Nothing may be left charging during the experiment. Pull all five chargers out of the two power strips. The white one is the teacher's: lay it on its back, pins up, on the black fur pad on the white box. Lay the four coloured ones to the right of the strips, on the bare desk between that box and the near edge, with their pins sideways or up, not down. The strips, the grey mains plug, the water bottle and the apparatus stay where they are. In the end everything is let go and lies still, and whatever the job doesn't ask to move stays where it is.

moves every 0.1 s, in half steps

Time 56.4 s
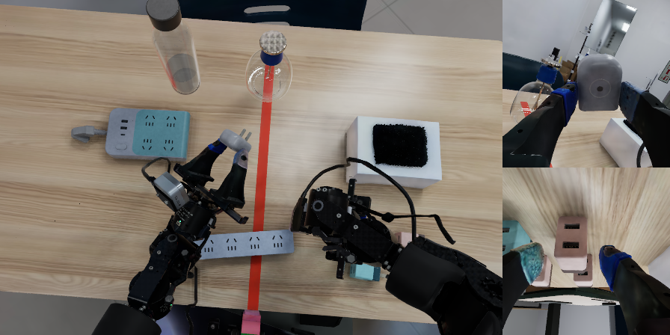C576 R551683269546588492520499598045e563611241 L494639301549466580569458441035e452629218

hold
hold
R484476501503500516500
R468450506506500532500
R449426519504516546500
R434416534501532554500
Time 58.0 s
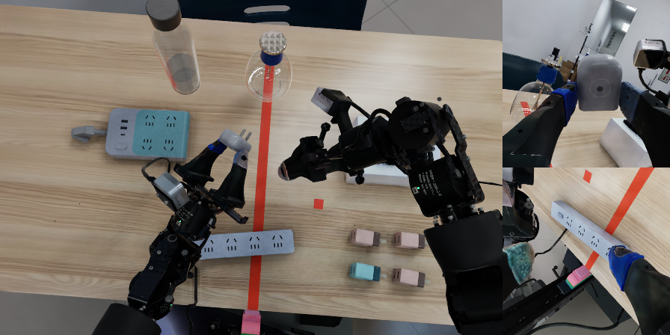C576 R514647291429570491568571519061e564609243 L494639301549466580569458441035e452629218

R440450541478564547506
R438446543480560547500
R450454535486546537500
R463468524489534527500
R481482513495518514500e469518490
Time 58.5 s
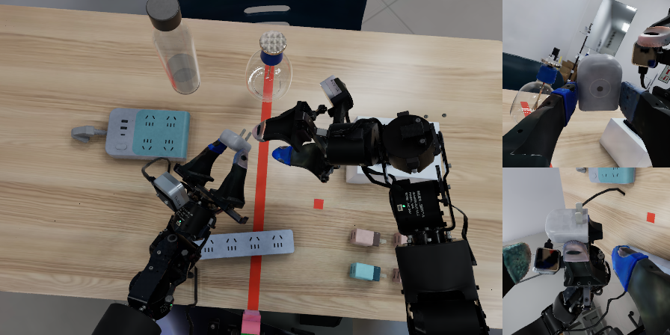C576 R502637299413546516543589484066e556618237 L494639301549466580569458441035e452629218

R490492505498506506500e480510495
hold
hold
hold
R478510497506502496500
R454520498512504491500
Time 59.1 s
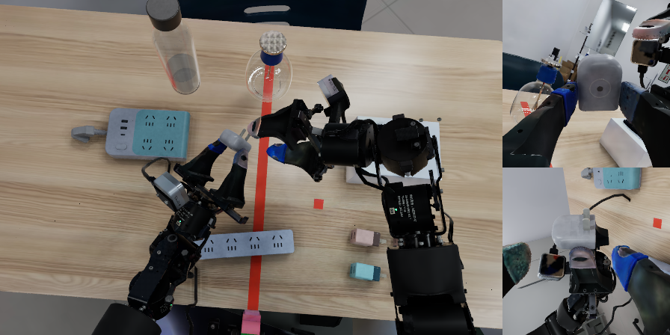C576 R499637300413545520543589484066e552620237 L494639301549466580569458441035e452629218

R442524501510502493492
R444526503504498498492e448510503
R470516504500500500470e460506502
R488504503498502502474
R504500502500500500485
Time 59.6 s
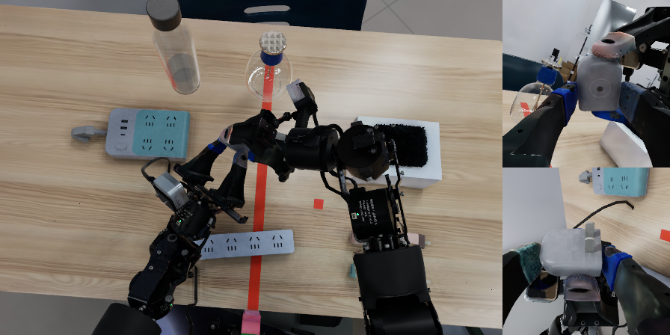C576 R490641300414547522545588487046e544622236 L494639301549465580569458440035e452629218

R502498502500500500488
R502500502500500500488
R502500500500500500488
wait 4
L500500500500500500516
L500500500500500500516
L500500500500500500512
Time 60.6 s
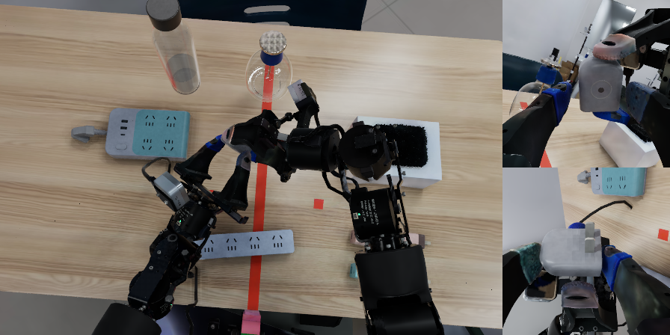C576 R491642300415547522545588487046e545622236 L494639301549466580568458440049e452628217

hold
hold
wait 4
L487510477
L474520455
R524488501 L455526438497500512505
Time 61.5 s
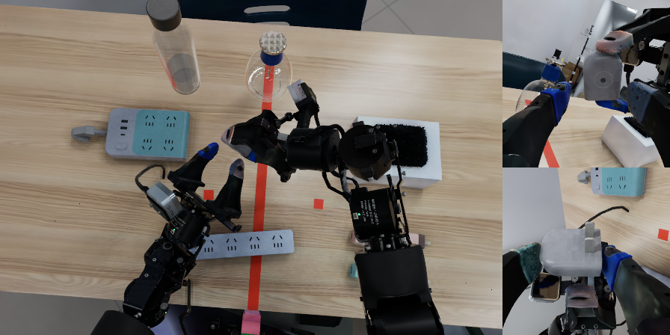C576 R491641300414547521545588487046e546622235 L491641296548466581569459441051e449628214

R548474501 L446522433493502524505
R587478511511510485490 L443510445492502534510
R609486516524516471490 L446504457492500538508e423460452
R611504514532522456490 L448496467494500538511e428456460
R603522513533524448490e535508452 L452496466492502538507
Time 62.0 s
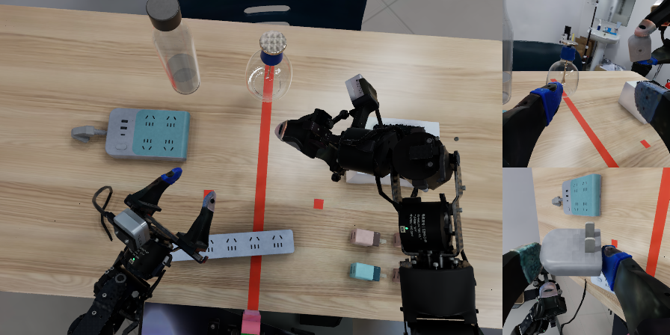C576 R514640303431561539564577493046e556621231 L479642286556486582578478442065e434620203

R595522511537524448490e525508449 L452496468490502539510
R591518513537524450490 L452494468490502539507
R595520511535524448490 L452494468492502536510
R591520511535524450490 L456494468492502534507
R591522509535524450490 L475500479495502522500
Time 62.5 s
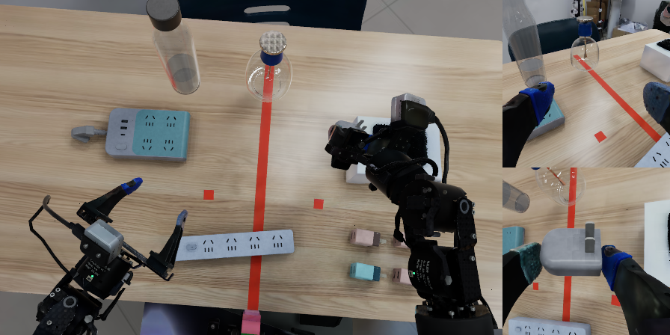C576 R536645307469566568589546495046e561622219 L468641281557507582582498443078e423608196

R591524509535524448490 L493500488496502508500
R593524509533524448490 L500502496
R593530509531522450490
R587548507524520459490
R580562506518516467490e482508497
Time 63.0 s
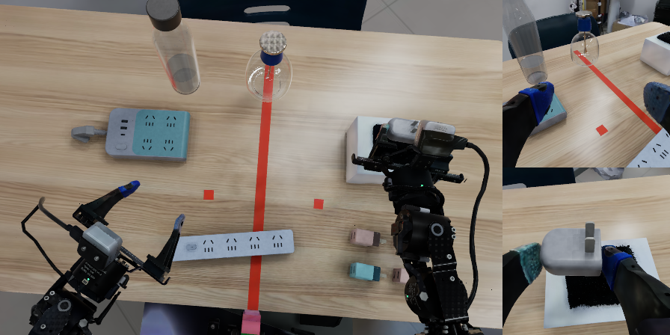C576 R563651312514543589598504482046e561622211 L467641279557510581582500442079e421606196

R558570505509508483490
R540576504
R526554505
R512538503
R500520502
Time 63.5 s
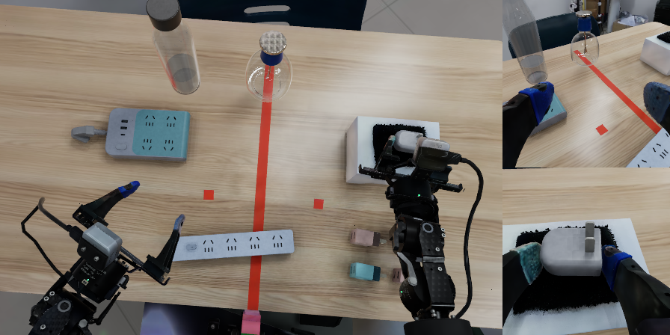C576 R571665312519541589598500480046e559624214 L467641279557510581582500442079e421606196

R500506502
R498498504
R496498504
R498498502
R498498502
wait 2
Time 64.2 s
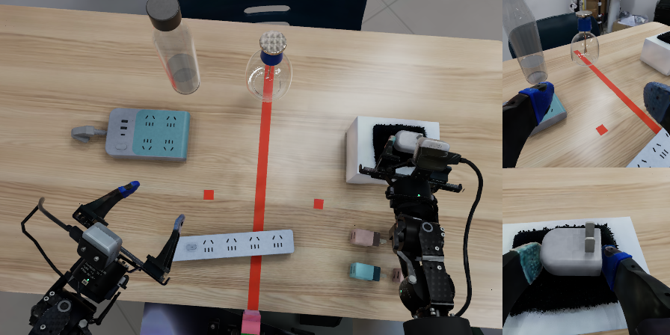C576 R571665312519541589598500480046e559624214 L467641279557510581582500442079e421606196

R498498500500500500521
R498500500500500500521
R500500500500500500516
hold
hold
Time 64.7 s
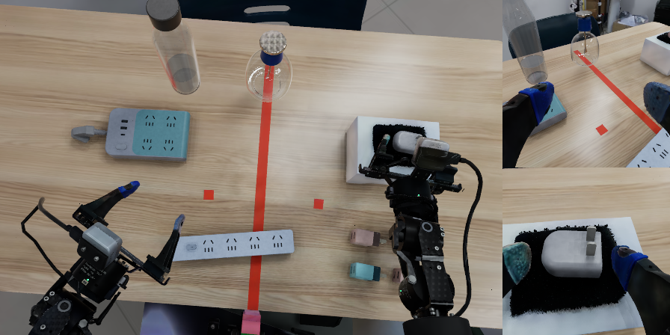C576 R571665312519541589598500480066e559624213 L467641279557510581582500442079e421606196

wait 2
R497480486
R495458472
R489442448
R492436434
R484434417500500500512
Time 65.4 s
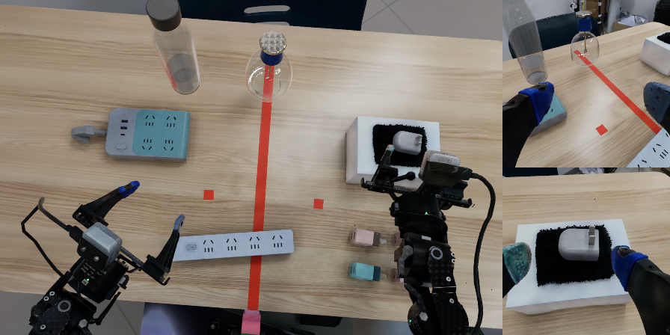C576 R568654302518540590598500480068e562621202 L467641279557510581582500442079e421606196

R481434407500500500512
R482446417500498502512
R487456435500498502506
R494476464
R497492486e493496486
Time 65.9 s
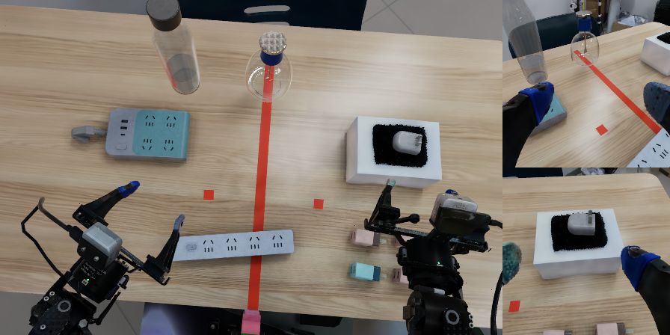C576 R565644287518540590598501481082e564614186 L467641279557510581582500442079e421606196

Re492502496
hold
hold
hold
hold
hold
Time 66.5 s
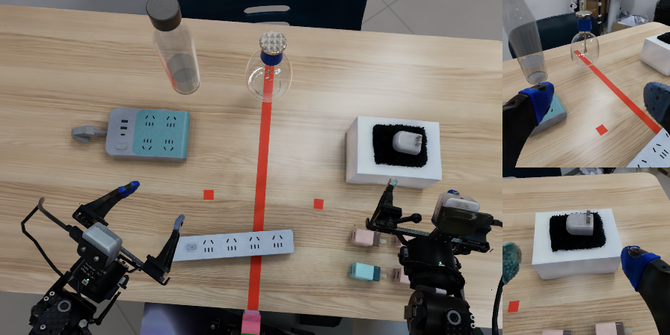C576 R565644287518540590598501480082e563614186 L467641279557510581582500442079e421606196

hold
hold
hold
hold
hold
